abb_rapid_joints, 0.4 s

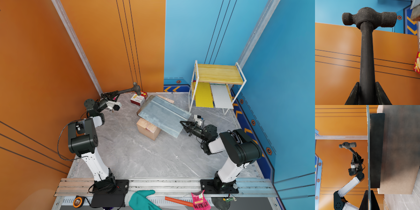R joints 12 100 20 81 -42 91, 334 -118 158, 58 81 1, 0 1 -100, 2. L joints 17 111 62 65 60 70, 494 301 271, 71 -69 14, 2 -17 -99, 21. Camera -108 28 879, 63 1 -77, 0 -100 -1
T_ROB_R: MoveAbsJ [11.7,99.9,19.9,80.9,-42.3,91.5], vmax, fine, tool0;
T_ROB_R: g_MoveTo 2.3;
T_ROB_L: MoveAbsJ [17.1,111.3,62.0,65.4,60.4,69.7], vmax, fine, tool0;
T_ROB_L: g_MoveTo 21.2;

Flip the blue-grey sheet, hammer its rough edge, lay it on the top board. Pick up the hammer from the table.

T_ROB_R: g_MoveTo 0.0;
T_ROB_L: MoveAbsJ [16.4,112.8,64.3,64.2,60.9,70.6], vmax, fine, tool0;
T_ROB_L: g_MoveTo 0.0;
